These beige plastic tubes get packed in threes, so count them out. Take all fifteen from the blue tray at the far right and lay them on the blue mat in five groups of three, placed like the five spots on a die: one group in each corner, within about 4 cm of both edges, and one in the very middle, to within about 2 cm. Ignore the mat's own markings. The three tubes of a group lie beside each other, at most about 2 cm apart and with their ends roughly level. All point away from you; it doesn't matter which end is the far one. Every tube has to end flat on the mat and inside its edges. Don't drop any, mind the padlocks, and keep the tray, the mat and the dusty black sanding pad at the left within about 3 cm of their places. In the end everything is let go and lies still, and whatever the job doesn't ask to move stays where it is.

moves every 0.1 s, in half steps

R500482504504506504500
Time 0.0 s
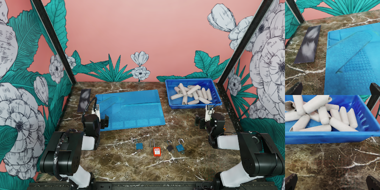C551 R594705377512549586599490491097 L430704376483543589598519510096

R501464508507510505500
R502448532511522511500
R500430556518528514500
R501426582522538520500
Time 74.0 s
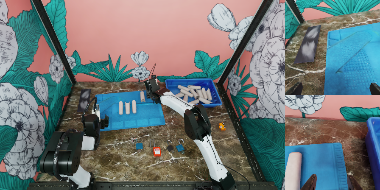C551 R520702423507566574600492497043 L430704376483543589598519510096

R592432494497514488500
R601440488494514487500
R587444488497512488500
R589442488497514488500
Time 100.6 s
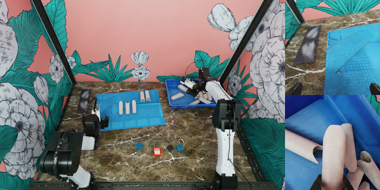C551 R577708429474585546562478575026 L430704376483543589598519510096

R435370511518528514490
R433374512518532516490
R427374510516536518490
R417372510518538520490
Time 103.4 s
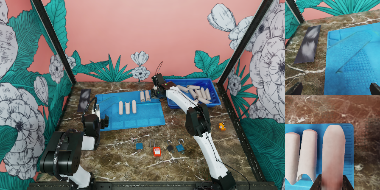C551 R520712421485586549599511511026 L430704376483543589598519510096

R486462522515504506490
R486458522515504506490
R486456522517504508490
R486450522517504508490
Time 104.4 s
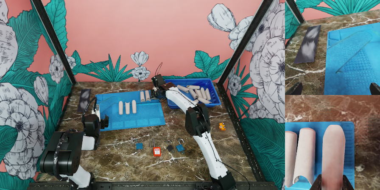C551 R520714421485586549599510511026 L430704376483543589598519510096

R486444522517504508490
R486446522517504508490
R486446522517504508490
R486446522517504508490
R486446522517504508490
R486446522517504508490
R486448520517504508490
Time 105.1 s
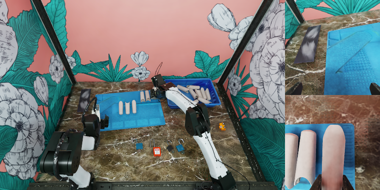C551 R520713422485585550599511510026 L430704376483543589598519510096

R490450517515502506490
R493456513511502505490
R497458508508502503490
R497460508508502503490
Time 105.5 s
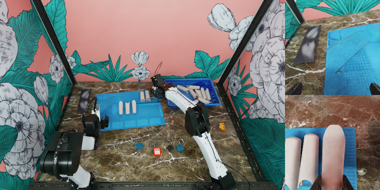C551 R519713422485584552599511510026 L430704376483543589598519510096

R497460508508502503490
R497460508508500503490
R497460508509500505490
R497460508509500505490
R495482507506498501490
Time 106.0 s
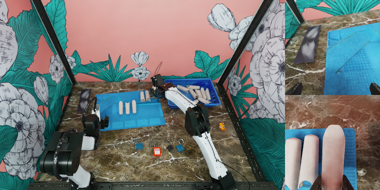C551 R519713423485583553599512510026 L430704376483543589598519510096

R494504505502494498490
R496516502
R496524502500496496490
R498532500498496496490
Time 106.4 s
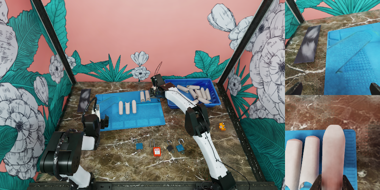C551 R519713423485583553599511510026 L430704376483543589598519510096

R500542498495496494490
R500542498495496494490
R500538498496496496490
R500524498
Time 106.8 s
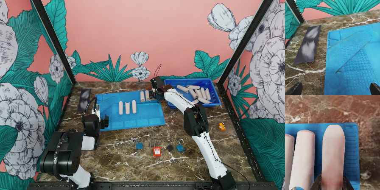C551 R519718422486585551599510510025 L430704376483543589598519510096

R498514500
R498510500500496498514
R498512500500496498508
R498510500500496498505
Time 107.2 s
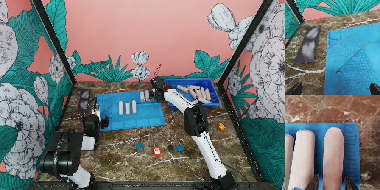C551 R519718422486585551599510510034 L430704376483543589598519510096

R498510500
R498512500
R500512500
R500512500
R498480504504498502500
R499448508508498503500
R503406512514496502500
R510362517520494502500
R541334523522492497500
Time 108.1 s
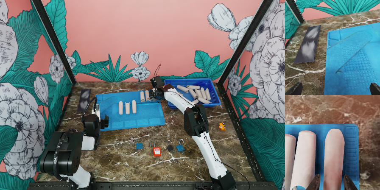C551 R519715423486584552599509512033 L430704376483543589598519510096

R539344524522492499500
R563346523522492496500
R585390522513492490506
R599424519506490485506
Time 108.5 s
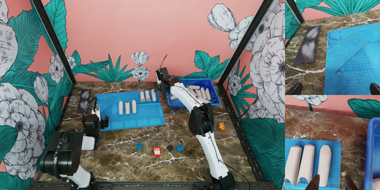C551 R527700427486580558599506515036 L430704376483543589598519510096

R603442518504490483500
R572448510503490490500
R563446509505488489500
R568446510505486491500
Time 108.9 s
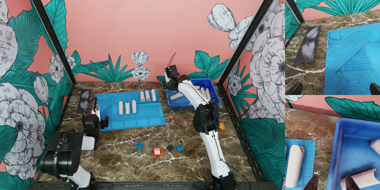C551 R541701430492583556599498517038 L430704376483543589598519510096

R574446514505484489500
R557444510505486493500
R570446512507488493500
R572456512507488493500
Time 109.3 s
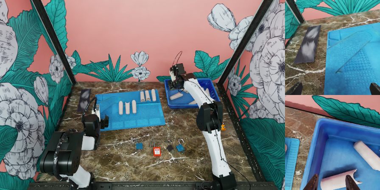C551 R552700432494583555598493520038 L430704376483543589598519510096

R582464511505486491500
R559460507507488493500
R564460511509488493500
R566464511509486493500
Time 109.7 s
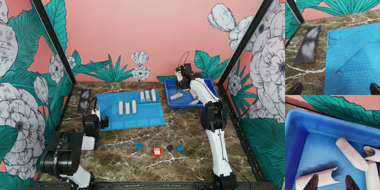C551 R564702434497584554597488523038 L430704376483543589598519510096

R576464513511484493500
R554458512511486495500
R564460513511488495500
R564460515513488492500
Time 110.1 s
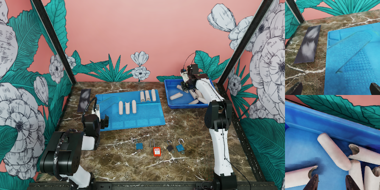C551 R575705435499584554595484526038 L430704376483543589598519510096

R566468515511486493500
R546466511509488495500
R537472510508488497500
R527482507506490497500
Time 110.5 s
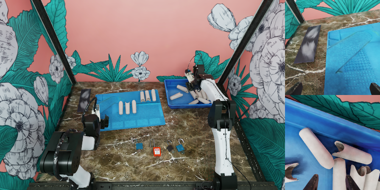C551 R583706436501584554594480529038 L430704376483543589598519510096

R523492505504490500500
R519498504504492500500
R514504502502492500500
R514510500500494500500
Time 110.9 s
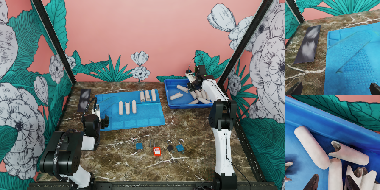C551 R585706437501584555593479531038 L430704376483543589598519510096

R512508499498494502500
R508514499498496502500
R508520497496496502500
R508524497496496502500
R506524495496496502500
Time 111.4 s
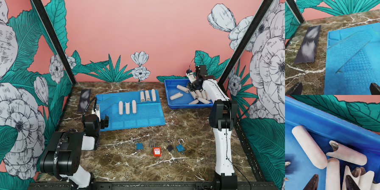C551 R586706437501583555592478532038 L430704376483543589598519510096

R506522495496496502500
R506522495494496503500
R506516497496496504500
R504516498496496504500
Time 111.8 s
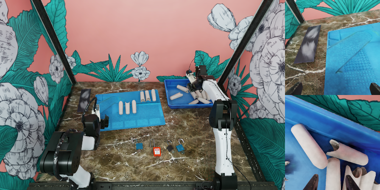C551 R586707437501584555592479532038 L430704376483543589598519510096

R504516498
R504514498
R504514498
R504514498
R504514498
R504516498
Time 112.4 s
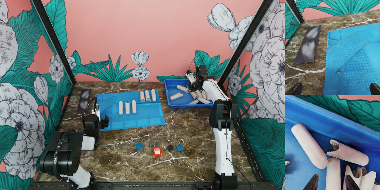C551 R586707437500584555592479532038 L430704376483543589598519510096

R504514498
R504512498
R500508498
R500506498
R500506498
R500506498
R500506498
R500506498
R500506498
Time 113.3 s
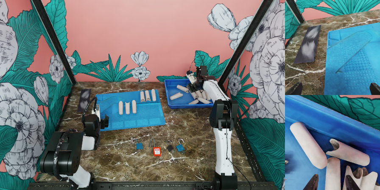C551 R587708437499584554592480533038 L430704376483543589598519510096

R500506498
R500506498
R502506498
R502506498
R502506498
R506520495496502498500
R509536493492502499500
R513554488488502499500
